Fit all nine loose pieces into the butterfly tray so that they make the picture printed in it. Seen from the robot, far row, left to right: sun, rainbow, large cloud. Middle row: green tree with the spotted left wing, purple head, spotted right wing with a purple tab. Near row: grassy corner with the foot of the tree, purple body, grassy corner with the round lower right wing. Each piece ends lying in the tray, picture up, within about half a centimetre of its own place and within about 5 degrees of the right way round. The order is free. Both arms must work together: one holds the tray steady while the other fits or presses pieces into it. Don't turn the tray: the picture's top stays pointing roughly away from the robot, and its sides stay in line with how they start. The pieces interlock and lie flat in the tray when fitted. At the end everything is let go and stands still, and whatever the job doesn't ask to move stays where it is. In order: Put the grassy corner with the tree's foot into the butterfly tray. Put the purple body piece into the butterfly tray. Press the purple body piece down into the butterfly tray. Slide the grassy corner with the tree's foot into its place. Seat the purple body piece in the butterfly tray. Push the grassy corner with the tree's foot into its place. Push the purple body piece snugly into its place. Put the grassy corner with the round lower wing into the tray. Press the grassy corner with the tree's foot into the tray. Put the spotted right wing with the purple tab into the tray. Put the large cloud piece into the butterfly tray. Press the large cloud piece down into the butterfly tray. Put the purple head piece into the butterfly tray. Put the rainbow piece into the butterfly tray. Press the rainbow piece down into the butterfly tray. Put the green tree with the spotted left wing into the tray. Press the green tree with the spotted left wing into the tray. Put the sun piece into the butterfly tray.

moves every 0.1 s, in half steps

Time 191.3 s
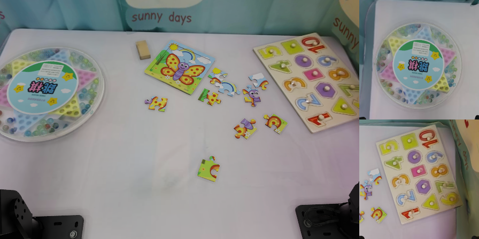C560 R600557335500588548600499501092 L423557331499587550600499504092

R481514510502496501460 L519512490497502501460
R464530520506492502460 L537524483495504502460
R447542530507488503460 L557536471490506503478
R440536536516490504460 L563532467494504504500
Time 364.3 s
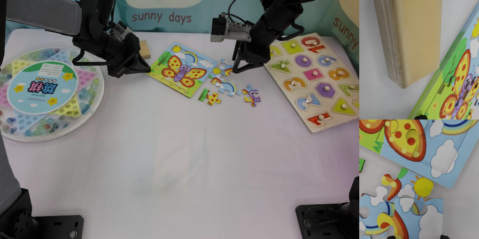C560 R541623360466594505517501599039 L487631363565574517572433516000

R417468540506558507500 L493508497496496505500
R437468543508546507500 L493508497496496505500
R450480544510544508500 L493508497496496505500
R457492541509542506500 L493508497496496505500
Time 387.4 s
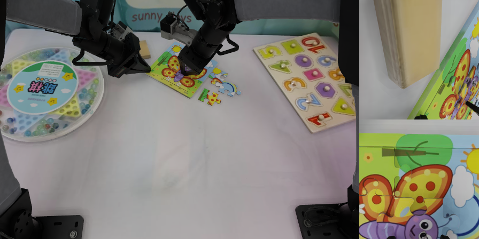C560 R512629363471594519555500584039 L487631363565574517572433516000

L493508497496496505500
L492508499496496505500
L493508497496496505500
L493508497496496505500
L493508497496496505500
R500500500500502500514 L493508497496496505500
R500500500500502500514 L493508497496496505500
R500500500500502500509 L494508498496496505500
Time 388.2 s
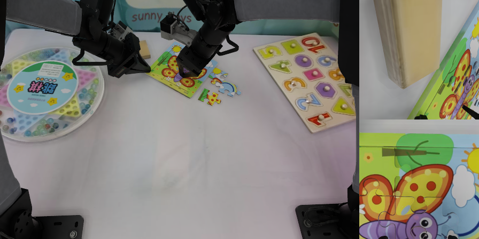C560 R512630363471594519555500583053 L487631363565574517572433516000

L493508497496496505500
L493508497496496505500
L493510497496496505500
R498482504504500502500 L493508497496496505500
R496466505507500505500 L493508497496496505500
R495458507509500506500 L493508497496496505500
R494448509510500508500 L493508497496496505500
R480450518510500508500 L493508497496496505500
R465450529510500508500 L493508497496496505500
R465450527510500508460 L493508497496496505500
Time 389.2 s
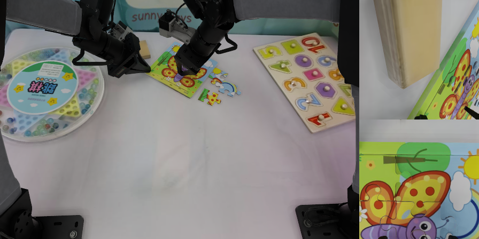C560 R510627364469593522555499583043 L487631363565574517572433516000

R474458522507500505460 L493508497496496505500
R493482508502500501466 L493508497496496505500
R500490504500500500486 L493508497496496505500
R500488504 L493510497496496505500
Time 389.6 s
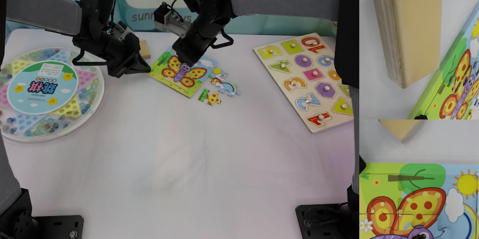C560 R507625366468592524555498583000 L487631363565574517572433516000

R500486504 L493508497496496505500
R500486504 L493508497496496505500
R500488504 L493508497496496505500
R502508501497500497500 L494508498496496505500
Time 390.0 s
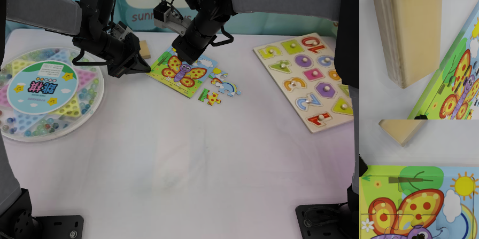C560 R507624366468592524555498583000 L487631363565574517572433516000

R505524498495500496500 L494508498496496505500
R506534496493500495500 L493508497496496505500
R507538494491500494500 L492508499496496505500
R507534494493500495500 L493508497496496505500
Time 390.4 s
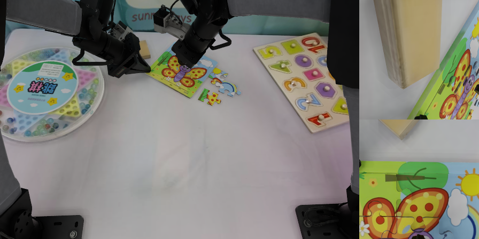C560 R508628366470593521555499583000 L487631363565574517572433516000

R507530494495500496500 L493508497496496505500
R503520497 L493508497496496505500
R503518497497500497500 L493510497496496505500
R505516498 L493508497496496505500
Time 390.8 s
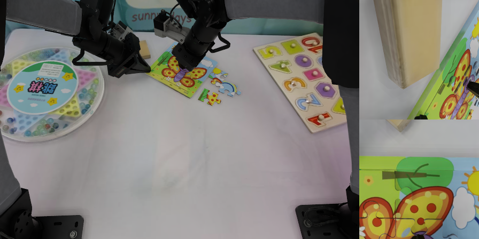C560 R508630365471594519555500583000 L487631363565574517572433516000

R505514498 L493508497496496505500
R502492501502500501500 L493508497496496505500
R498470504505500504500 L493508497496496505500
R497454507509500506500 L493508497496496505500
R496440509511500509500 L493508497496496505500
R506436500509500506500 L493508497496496505500
R515434495507500505500 L493508497496496505500
R520434489505500504500 L493508497496496505500
R517442490505498504500 L494508498496496505500
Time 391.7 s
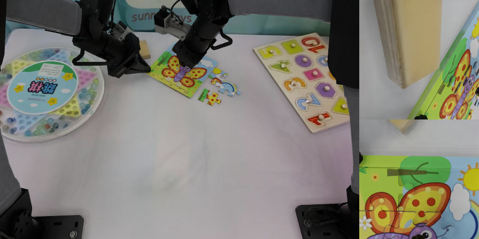C560 R508626365471593520555499583000 L487631363565574517572433516000

R521452487504500502500 L494508498496496505500
R525464486500500500500 L493508497496496505500
R528468483 L493508497496496505500
R531466482501500498500 L493508497496496505500
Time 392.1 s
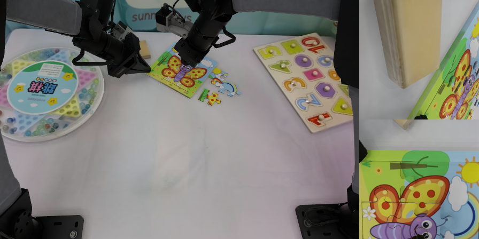C560 R510625363472594519556500583000 L487631363565574517572433516000

R529462482500498500500 L493508497496496505500
R523462486 L493508497496496505500
R519464490 L493508497496496505500
R516468492 L493508497496496505500
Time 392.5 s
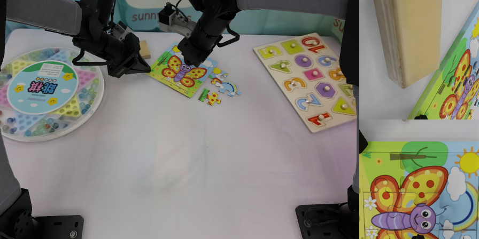C560 R512624363473594518556501583000 L487631363565574517572433516000

R515470491 L493508497496496505500
R514470493 L493508497496496505500
R512470492 L493508497496496505500
R508470497506498502500 L493508497496496505500
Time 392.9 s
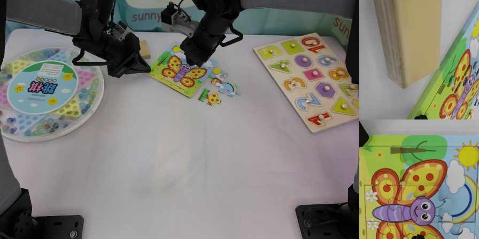C560 R513622362472594518556500583000 L487631363565574517572433516000

R503478499 L493508497496496505500
R501492498 L493508497496496505500
R502506496 L493508497496496505500
R501508498 L493508497496496505500
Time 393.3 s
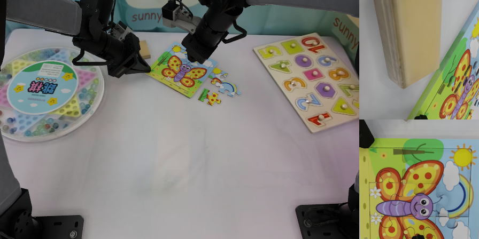C560 R513620361472594520555499583000 L487631363565574517572433516000

R500506500 L493508497496496505500
L493510497496496505500
L493510497496496505500
L494508498496496505500
L493508497496496505500
L493508497496496505500
L493508497496496505500
L493508497496496505500
L493508497496496505500
L493508497496496505500
L493508497496496505500
R519502490500496500540 L493508497496496505500
R539500479500494500540 L493508497496496505500
